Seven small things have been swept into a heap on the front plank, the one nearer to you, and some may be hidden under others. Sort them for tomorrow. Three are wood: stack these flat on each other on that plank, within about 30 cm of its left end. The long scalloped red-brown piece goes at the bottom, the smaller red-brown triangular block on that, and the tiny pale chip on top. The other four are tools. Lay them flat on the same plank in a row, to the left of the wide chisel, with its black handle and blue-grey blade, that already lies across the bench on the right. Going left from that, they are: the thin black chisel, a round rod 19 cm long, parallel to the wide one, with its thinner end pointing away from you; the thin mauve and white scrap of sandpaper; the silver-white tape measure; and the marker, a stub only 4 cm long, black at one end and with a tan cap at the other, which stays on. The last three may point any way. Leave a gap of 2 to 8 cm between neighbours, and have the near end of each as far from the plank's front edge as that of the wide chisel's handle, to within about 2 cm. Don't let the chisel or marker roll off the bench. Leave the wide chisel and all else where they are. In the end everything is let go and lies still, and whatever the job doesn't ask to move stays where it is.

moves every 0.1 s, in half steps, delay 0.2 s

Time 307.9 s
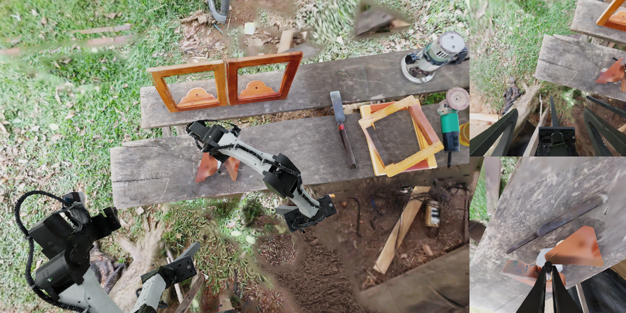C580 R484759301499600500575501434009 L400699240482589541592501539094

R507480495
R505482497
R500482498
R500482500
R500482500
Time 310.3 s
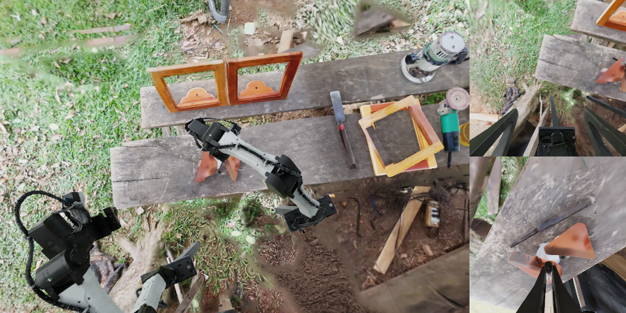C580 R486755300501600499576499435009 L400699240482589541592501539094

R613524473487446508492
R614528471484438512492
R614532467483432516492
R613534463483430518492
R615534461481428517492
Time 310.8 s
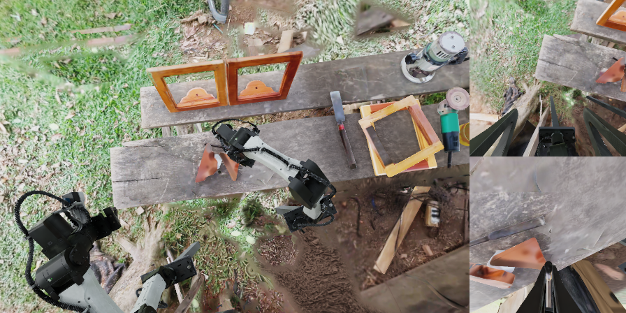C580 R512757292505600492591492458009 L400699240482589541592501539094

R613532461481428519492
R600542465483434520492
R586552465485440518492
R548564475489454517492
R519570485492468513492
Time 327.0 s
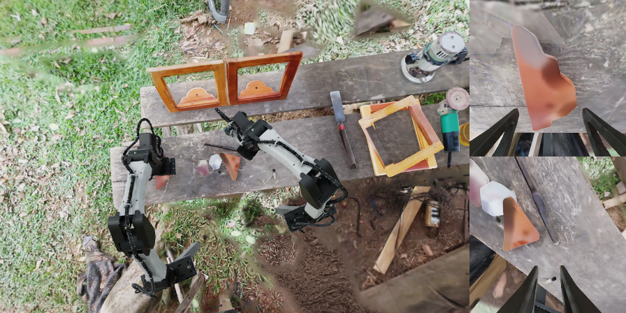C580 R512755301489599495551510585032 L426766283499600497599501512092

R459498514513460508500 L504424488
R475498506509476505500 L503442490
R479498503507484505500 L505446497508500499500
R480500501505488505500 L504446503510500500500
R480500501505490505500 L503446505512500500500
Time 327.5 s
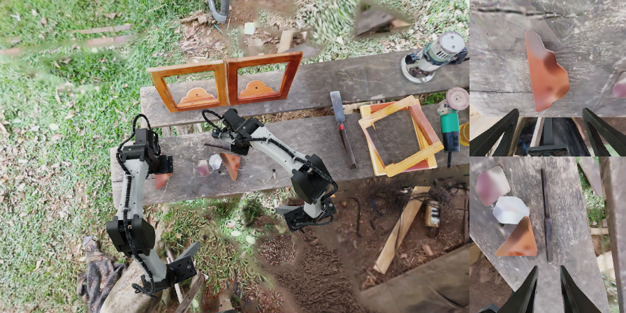C580 R504755305485599499524505597032 L426758283500600494599501512092

R482500499504492503500 L503450507512500500500
R488500500 L503464507510500500500
R494500501 L503484505
L502502500
L502510500
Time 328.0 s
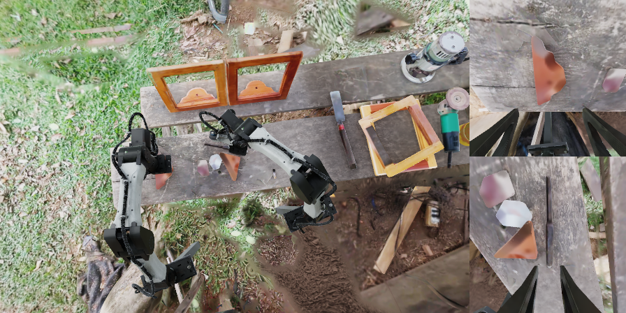C580 R502755305484599500519503598032 L426750283499600500599501512092

L502510500
L502508500
L502508500
L502508500
L502508500
L502508500
L502508500
L502508500
R498520500 L502508500
R496540501 L500508500
R496554501 L500508500
R498564498 L500508500
R501564494 L500508500
R499558496 L500508500
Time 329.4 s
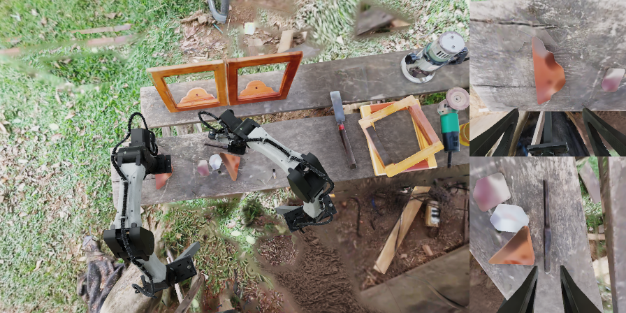C580 R501759307483598501519502598032 L426750283499600500599501512092

R499552494 L500508500
R501550492 L500506500
R504548488 L500506500
R504548488 L500506500
R506538489 L500504502
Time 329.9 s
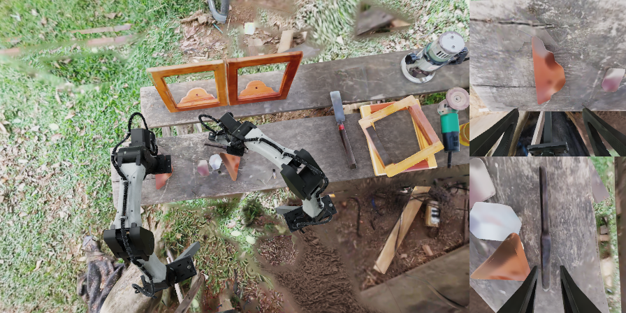C580 R500767307483598501518502598032 L426750283499600500599501512092

R506526489
R508518489
R508516487 L501498504
R510516485 L501498504
R510516485 L500498502
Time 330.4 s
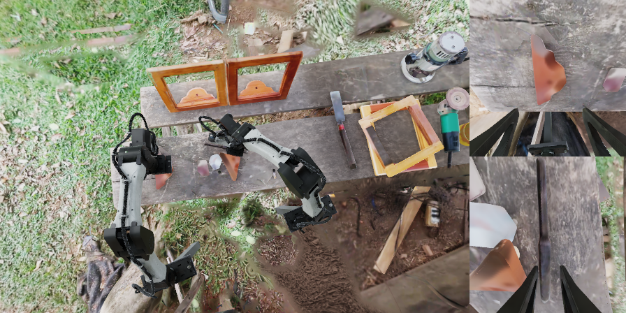C580 R499771307482598502518502598032 L426751283499600499599501512092

R510514487 L500498502
R505506493
hold
hold
hold
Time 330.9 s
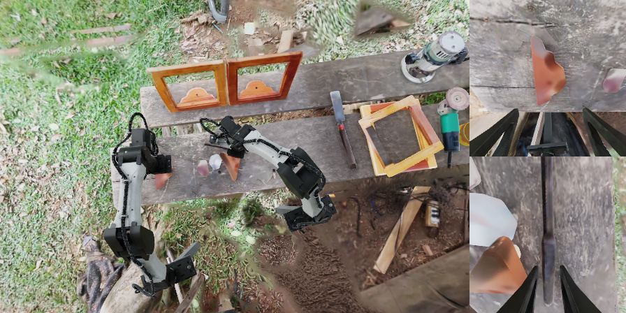C580 R500773306484599500518503598033 L426751283499600499599501512092

hold
R500498500500500502475
R500498500500500502475
R500498500500500500487
R500498502502500500491
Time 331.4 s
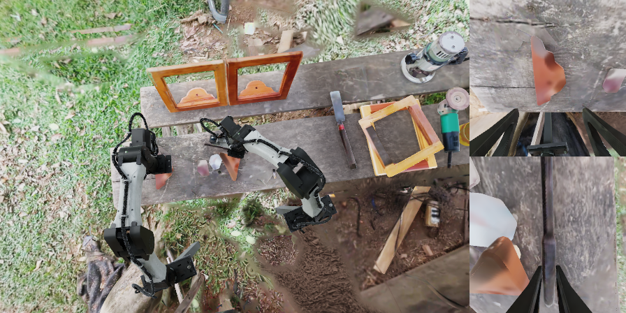C580 R501773306484599500519503598019 L426751283499600499599501512092

R500482502502500500491
R500464502502500500491
R500440502
R497414504
R495398503
R491390507503500507490
R491406505505500507490
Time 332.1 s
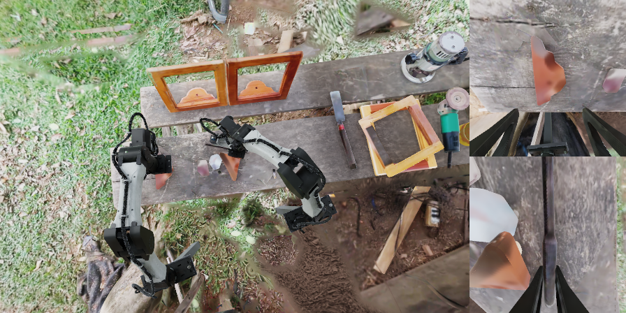C580 R501771305486599499519503598017 L426751283499600499599501512092

R494428501503500507490
R496444499503500507490
R496450501503500507490
R491450503505500507490
R491450505505500507490
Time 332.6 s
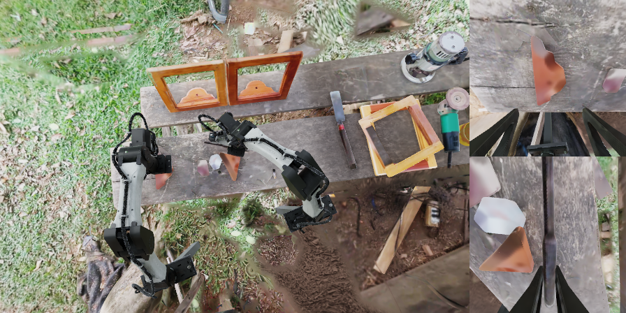C580 R501764306486599499519503598017 L426751283499600499599501512092

R491454505505500509490
R491464507505500507490
R494484501
hold
R500508498
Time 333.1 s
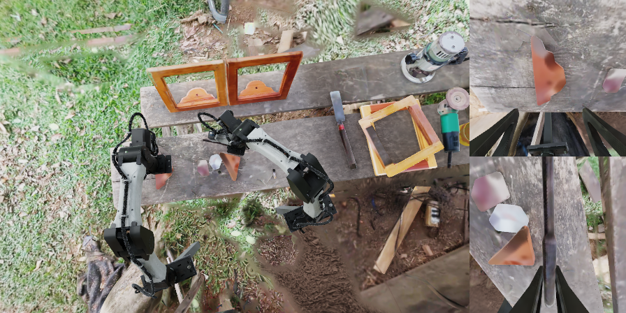C580 R500758306483599502519501598017 L426751283499600499599501512092

R500508498
R498508498
R498508500
R498508500
R500508500
R500508500
R500508500
R500508498
R529508496496508499490
R555510494496518497490
R601512489496532497490
R630498496500544500490
R646484508506554503490
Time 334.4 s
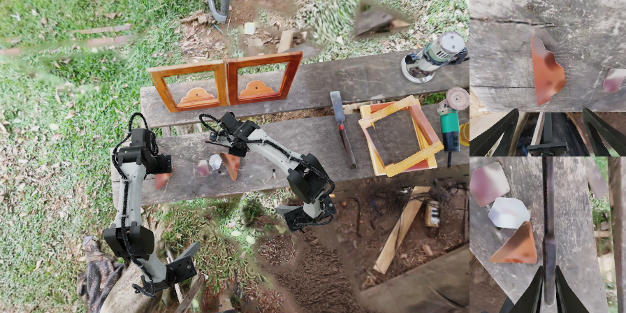C580 R504760303486599499522504597017 L426751283499600499599501512092

R648482515509558505490
R648490511510558503490
R653500505510556500490
R655502506510556500490
R655504504510556498490
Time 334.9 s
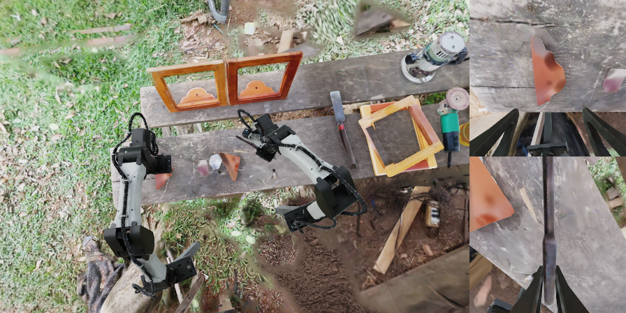C580 R534760301487599501554506584017 L426751283499600499599501512092

R657504504510554498490
R658506502509554495490
R660508498509552495490
R661508494509548495490
R659508492509544495490
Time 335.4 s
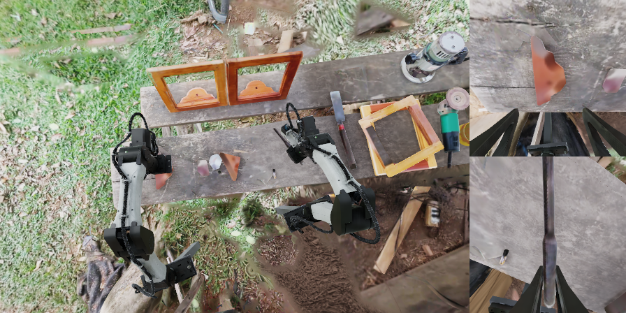C580 R564760301489599507583505555017 L426751283499600499599501512092

R657508492509542495490
R643516494509536497490
R629526491509532497490
R583548497506516499490
R546566503504506501490
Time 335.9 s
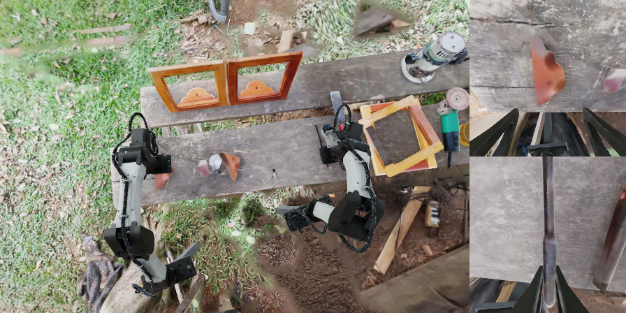C580 R596761299495599514598503520017 L426751283499600499599501512092

R517564507
R507554507504496501490
R507532507506496499490
R505518507507496497490
R504514503504496499490
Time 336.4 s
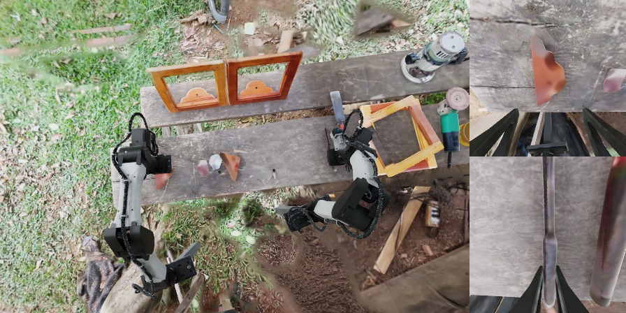C580 R604770299495599514599503513017 L426751283499600499599501512092

R502514498
R501514494
R501514494
R501512494
R502506498
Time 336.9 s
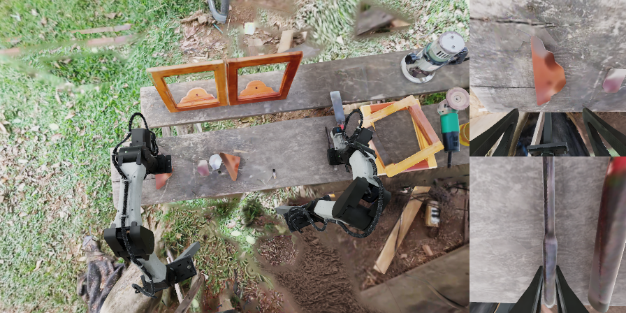C580 R604771300496599516599502514017 L426751283499600499599501512092

R502502500
R502502500
hold
hold
hold
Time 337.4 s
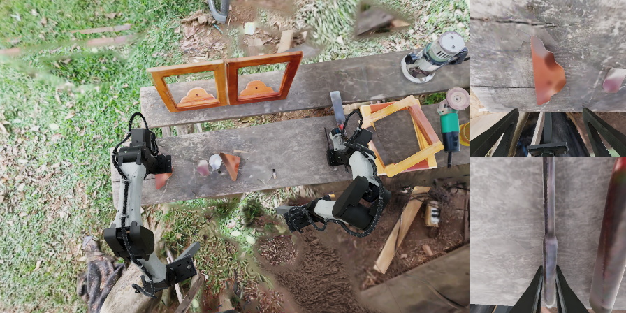C580 R604772300496599516599502515017 L426751283499600499599501512092

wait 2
R500500498500500500521 L530502503505498507500
R500498498500500500521 L558504507512494512500
R500500498500500500516 L602508510525488522500
L638506513534486529500
R499476494 L653500521545480535500
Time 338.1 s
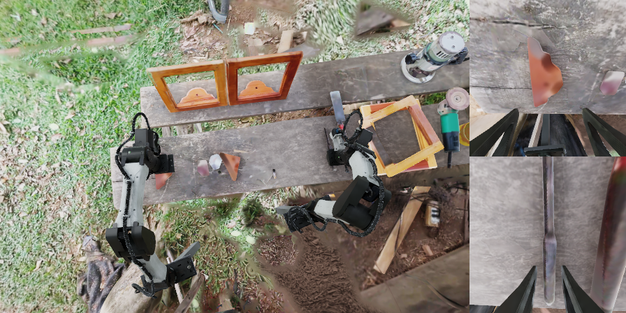C580 R604772300496599517599502515036 L430753283498600501599502514092

R499450492 L647498533553474538500
R502414490 L638502535557468539500
R503382492 L632504534559464537500
R502382490 L631510532559464537500
R495400479 L630522536559464537500
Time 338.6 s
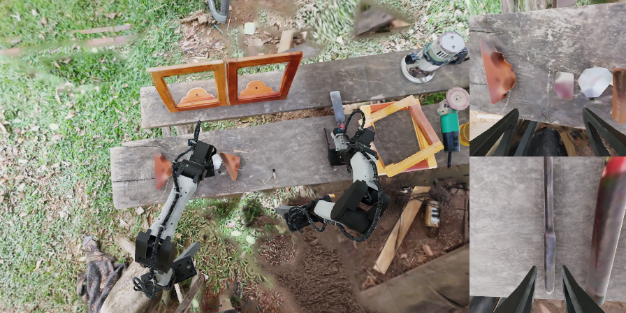C580 R605766300496598518599501515037 L465754284480595523597516518092

R488440472491500505500 L628522536559466537500
R488466474489500506500 L621516531557468535500
R489480480493500505500 L588508520549472534500
R494480487 L558506507540476532500
R497480493 L509506495524480530500
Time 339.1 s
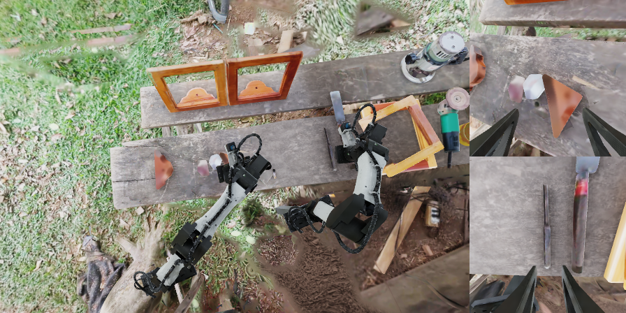C580 R605754299496598518599501515037 L498757291463579548591520537092

R499480496 L483506491514486526500
R498482498 L469506489506490525500
R500486500 L473506492505494523500
R500494498 L479508495503498521500
R500498500 L481514495503498519500
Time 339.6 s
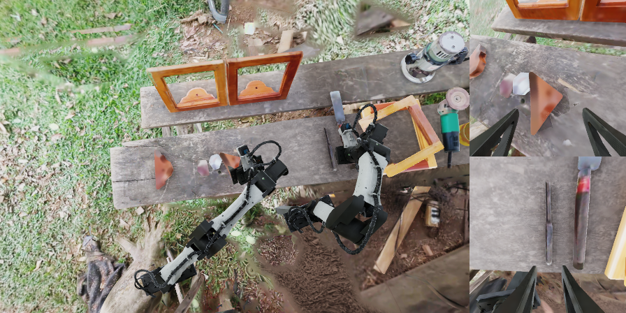C580 R605752298495598517599502515037 L505756292454571554586520547092

L484514496502498516500
L487514494500500514500
L491512495498500510500
L496504497
hold
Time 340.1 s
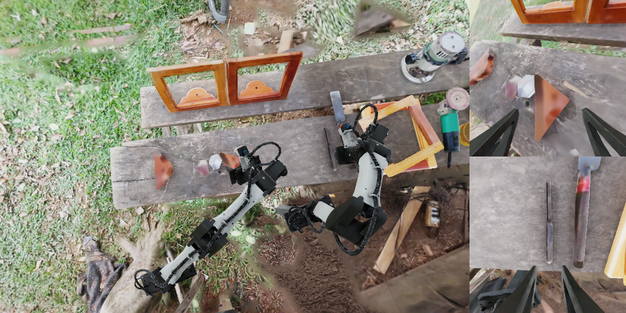C580 R605751298495598517599502515037 L502757292448566554584525549092

L501502496
L501504496
L503504496
hold
L504498499
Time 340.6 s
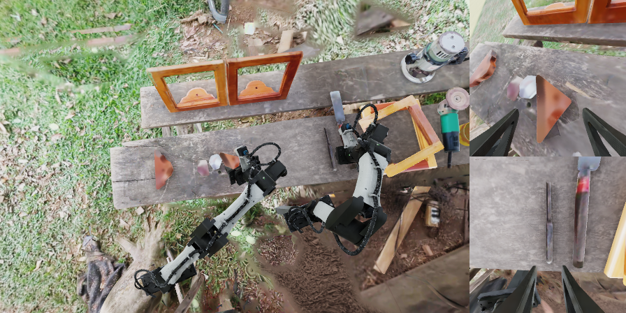C580 R605751298495598517599502515037 L502757292447565554583527549092

L504498499
L504498499
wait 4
L497516510
L489532519
L486544524
L488550528
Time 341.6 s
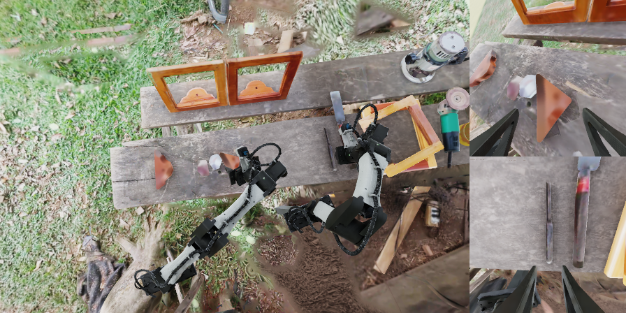C580 R605751298495598517599502515037 L502758291447565554583527549092

L487546532
L483546532
L483544530
L486542528
L490532527
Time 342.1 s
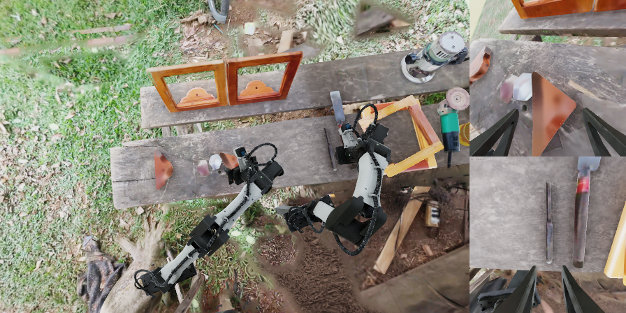C580 R605751298495598517599502515037 L500765293446565554583528548092

L494522523
L497516520
L495514517
L496514516
L494514515
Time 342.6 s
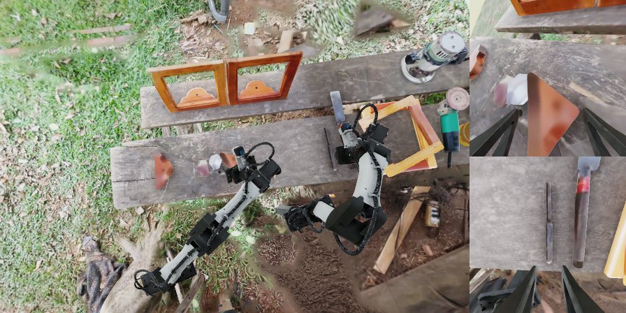C580 R605751298495598517599502515037 L499768294447565554583527549092

L494514513
L495510507
L499506504
L504502499
L504500499
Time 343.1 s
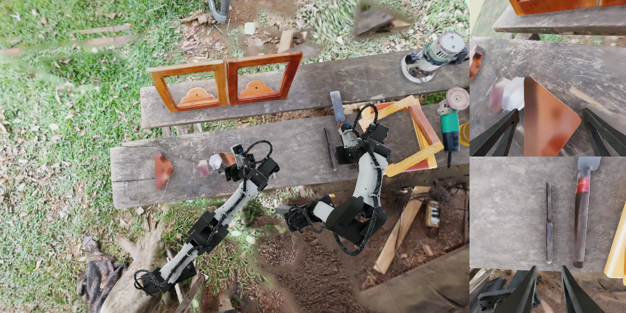C580 R605751298495598517599502515037 L497769296447565555583527549092

hold
hold
L502500498500500498469
L502500498500500498469
L502498498500500500484
